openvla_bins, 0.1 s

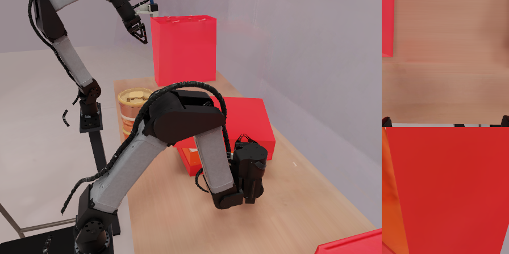R 152 45 798, 6 -55 84, 1 -84 -55, 37. L -192 -355 1086, 44 67 60, 30 52 -80, 92. Camera 586, 1 -84 -54

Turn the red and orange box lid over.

128 130 129 128 127 129 0 128 128 128 128 128 128 255
